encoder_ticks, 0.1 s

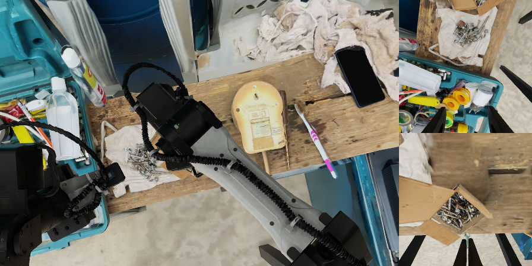R joints 32 122 105 -74 0 32, 344 -36 84, -1 -1 -100, 0 -100 1, 3. L joints -10 88 81 -69 7 64, 310 172 175, 22 -16 -96, -95 -27 -17, 50. Camera 245 -28 818, 19 -4 -98, -22 -98 0
2411,3431,3240,1204,2049,2415,3,1931,3045,2969,1262,2129,2778,50

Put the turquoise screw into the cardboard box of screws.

2411,3439,3226,1234,2047,2432,0,1931,3045,2969,1262,2129,2778,50
